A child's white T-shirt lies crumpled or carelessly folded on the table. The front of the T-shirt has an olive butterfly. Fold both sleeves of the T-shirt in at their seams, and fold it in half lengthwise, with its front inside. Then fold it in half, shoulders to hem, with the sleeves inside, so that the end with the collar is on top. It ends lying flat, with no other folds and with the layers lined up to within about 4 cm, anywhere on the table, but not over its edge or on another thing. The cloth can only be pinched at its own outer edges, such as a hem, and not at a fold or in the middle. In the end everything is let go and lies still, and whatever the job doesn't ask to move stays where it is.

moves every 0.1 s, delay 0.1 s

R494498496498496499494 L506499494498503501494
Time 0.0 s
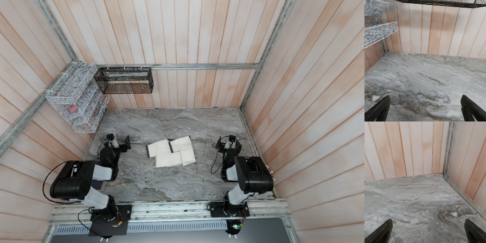C550 R572691377525511596597500475096 L404690381495514599600496505096

R488496493495493499494 L512498488495506502494
R474494483491486497484 L525498474490513503482
R464498475487480496487 L537500464487519505485
R449519463477472494475 L550513452480526507471
R440542455467467493481 L556529445473530509479
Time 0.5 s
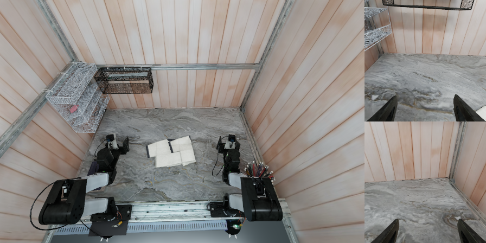C550 R566683372513510599599498487073 L410684374505516599600499495071

R430549447462461491469 L560538437467533511472
R424546441460456489478 L563541430464535513483
R422537437460454489488 L562538428464536514491
R423530434461454490500 L558532428465535514500
R439529441467462491500 L543526439472528512500
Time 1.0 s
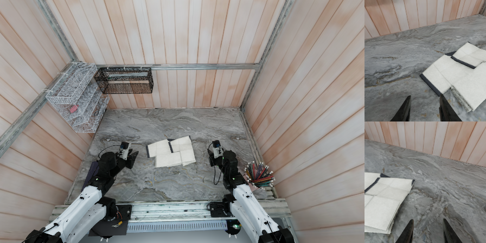C550 R538687355467541585592492539038 L435689352540545580588504453039

R455524449474470492500 L531517451479522510500
R477516467483483494500 L514510469488512507500
R489506482491490497500 L506502484494506504500
R496500492496496499500 L502498493498503502500
R497497497499497500500 L501494498
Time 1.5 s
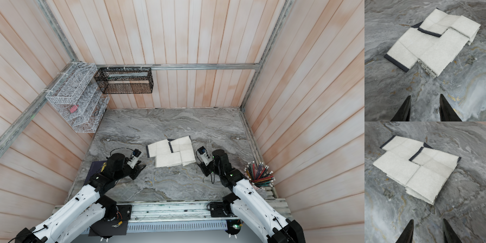C550 R524695341450564558576500566038 L445696338550565557576499435039

R497494499 L502491500
R497493500 L502490501
R497494500 L502491501
R498496501 L502495500
L501498499
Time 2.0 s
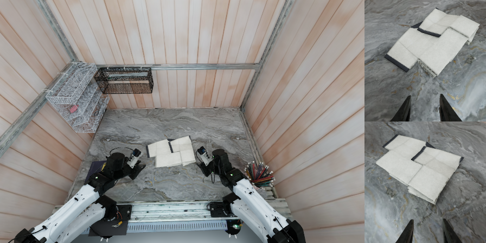C550 R524694341449564557574500567038 L445694337550565557575500434039

hold
hold
hold
hold
L502502506498501503500
L503505512496502506500
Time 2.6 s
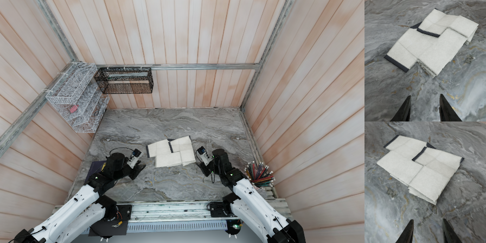C550 R523694341448564557574500567038 L445694337550565557575500433039

L508508527492505512500
L510514537490507517500
L515514550491510519500
L515515556492512520500
L513515558491514522500
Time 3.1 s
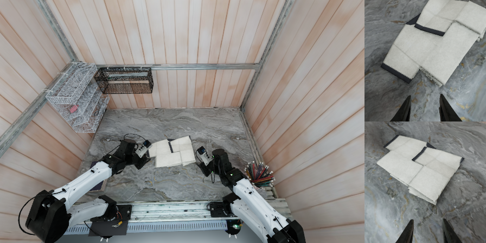C550 R523694341448564557574500567038 L451697351543580543568503426039

L509518556488515524500
L505522549485516524500
L502526541482516524500
L498526533481515522500
L496526526480514520500
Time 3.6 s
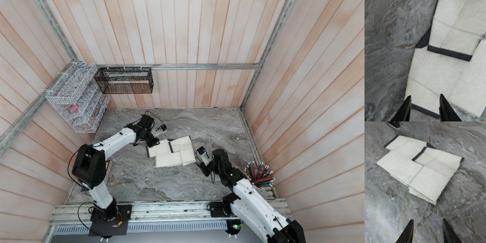C550 R523694341448564557574500567038 L462700381528593525548509413039

L492525517480512518500
L490524511480511517500
L487523500481509515500
L484522493483507514500
L482519485485504511500
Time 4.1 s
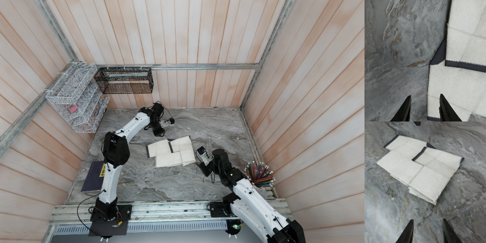C550 R523694341448564557574500567038 L466704394517598511534505406039

L482516483488502509500
L484515485490500506500
L486515489492499505500
L488514491493499505500
L488514492494499504500
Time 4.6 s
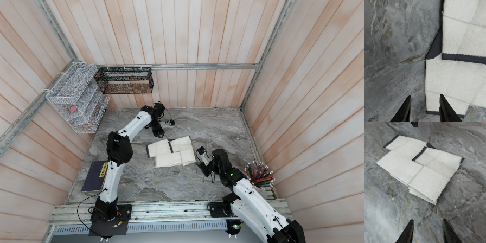C550 R523694341448564557574500567038 L464705391513599505531501405039

L490513494494499504500
L493510496496499503500
L496508496497499502500
L499502498
hold
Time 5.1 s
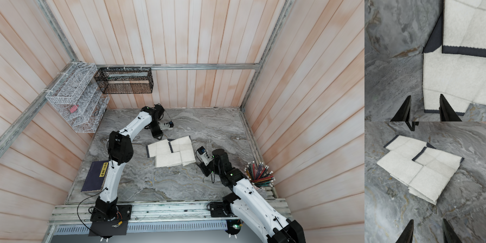C550 R523694341448564557574500567037 L461708390509600500532497405039

hold
hold
hold
L501498500
L501497501
L502496501
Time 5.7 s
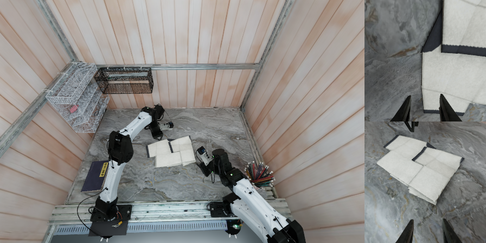C550 R523694341448564557574500567037 L461709389509600499532496405039

L502496502
L502496502
L502506503
L503515503
L503523503
L504526504
L505523505
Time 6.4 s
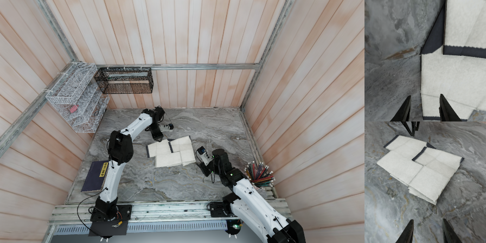C550 R523694341448564557574500567037 L461714389509600499533496406039

L505522505
L504517504
L504512503
L503510502
L502509500
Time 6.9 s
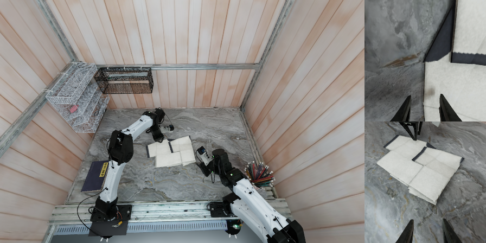C550 R523694341448564557574500567037 L462718391510599502533498406039

L501509499
L501510498498501501480
L500509498498500501480
L500509499498500501489
L500506499
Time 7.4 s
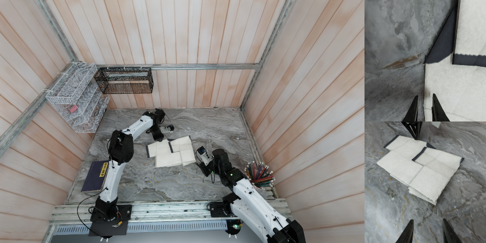C550 R523694341448564557574500567037 L462719390510600501533498406019

L501502500
L501498501
L501498501501500499482
L501498501501500499482
L501499501501500499489
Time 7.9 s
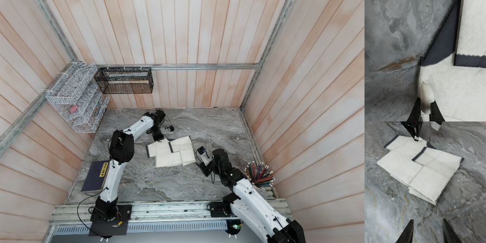C550 R523694341448564557574500567037 L462720390509600500533497406012

L501499500500501500489
L501499500500500500489
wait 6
L500483500505503501490
L500468499510506503490
L499440498518511506490
L497412499526515508490
L495392502533517508490
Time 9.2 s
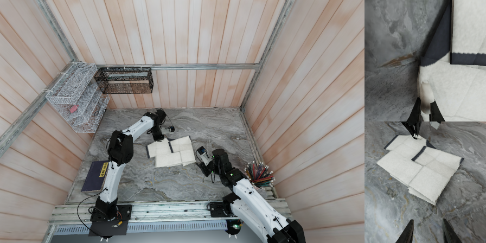C550 R523694341448564557574500567037 L462711389505599510526508404012

L491388502535517508490
R503486502505501499500 L485395501534516509490
R506471504509503498500 L481402502533515510490
R513445505517506497507 L480405503533513510490
R519427504523508495507 L480404503533512509490
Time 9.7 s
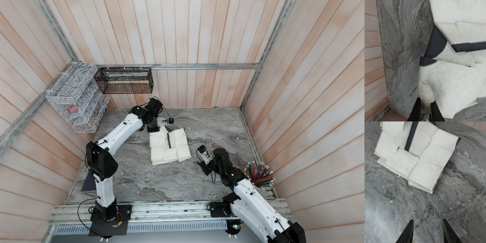C550 R524688342449560562575496566039 L461673388505589545507544411012

R523419505526510494509 L482400503534512509490
R526421507525513492506 L483396502535513508490
R528426509522516492509 L485390504536512507490
R529426509522517493506 L485385504537511505490
R531422507522519496500 L485381503537509503490
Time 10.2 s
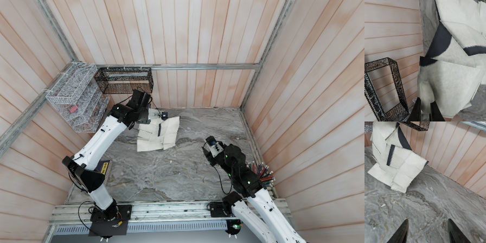C550 R532647345461529587583471547054 L455637388508565575487575436012

R532420505522519498500 L483382501537507502490
R529420507521520500500 L485384500537505501490
R528419510520520501500 L484386499537504500490
R521434511516517502500 L484400499532502498490
R518449511513515502500 L487417500528501498490
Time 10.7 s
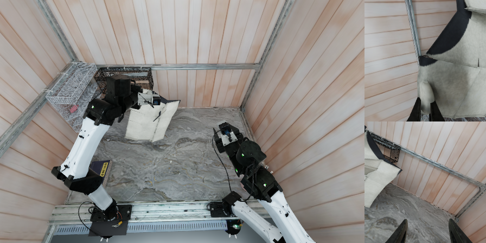C550 R541617347479504598591464521054 L453602388516536592481593467012

R511474507507510500500 L492450504518500499490
R506489504503506500500 L496476507510499500490
R503497501501503499500 L496486507506499500490
R502499500 L495486504506499499490
L493482501507499498490
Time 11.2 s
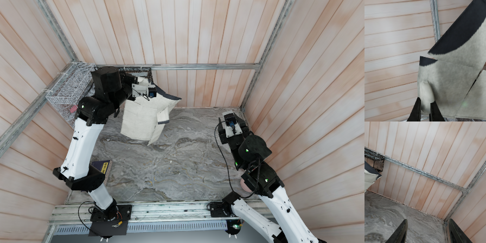C550 R544607349489496599593463509054 L453591389517523596480596481012

L492482499507499497490
L493482499507499497490
L495485497505499497490
L497487495504500498490
L498490495503500498490
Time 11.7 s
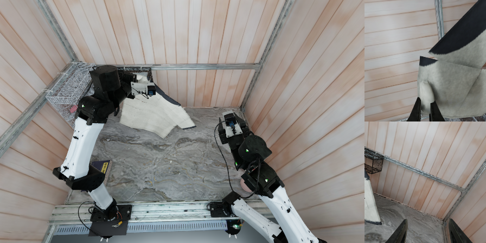C550 R544607349490496599593463508054 L451588390517519597481597484012

L498493496
L499496498
hold
L502506503
L502507503
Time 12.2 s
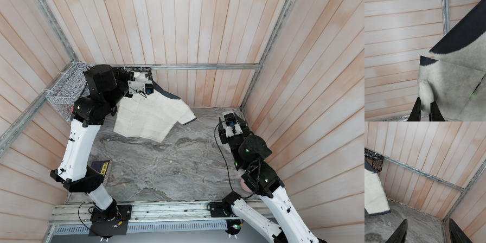C550 R545607349490496599593463508054 L450584388517515597483598488012

L502507503
L502507503
L502505502
L501503502
L501503501
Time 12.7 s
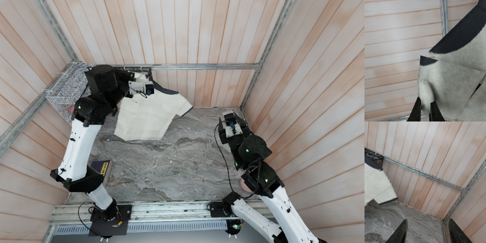C550 R545607349490496599593463508054 L450585388517516597483598487012

L501503501
L501503501
L501502501
hold
hold
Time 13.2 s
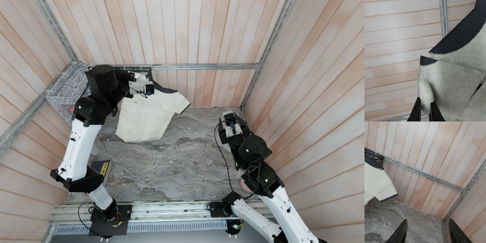C550 R545607349490496599593463508054 L451586389517516597483598487012

hold
hold
hold
hold
hold
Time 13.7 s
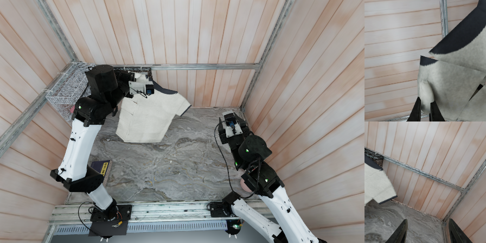C550 R545607349490496599593463508054 L451586389517516597483598487012

hold
hold
hold
hold
hold
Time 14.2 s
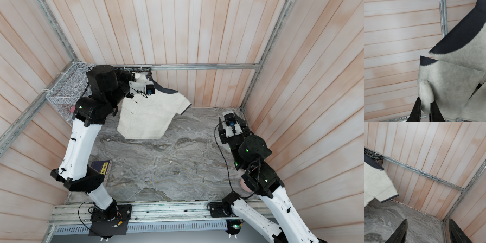C550 R545607349490496599593463508054 L451586389517516597483598487012

hold
hold
hold
hold
hold
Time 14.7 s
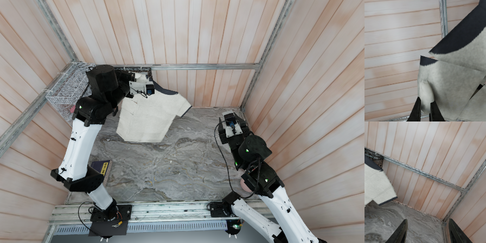C550 R544607349490496599593463508054 L451586389517516597483598487012

hold
hold
hold
hold
hold
